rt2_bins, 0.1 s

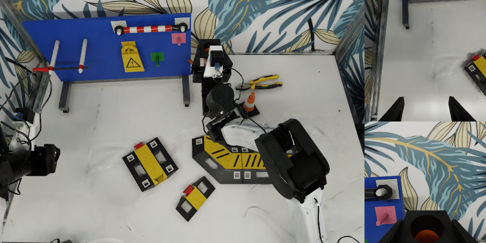R 553 -64 249, 97 2 26, 4 -100 -5, 62. L 252 356 218, 57 -1 -82, -1 -100 0, 57. Camera -10 -2 861, 48 2 -88, 1 -100 -2

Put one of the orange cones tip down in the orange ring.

0 128 129 121 127 129 128 113 128 128 128 128 128 128 91
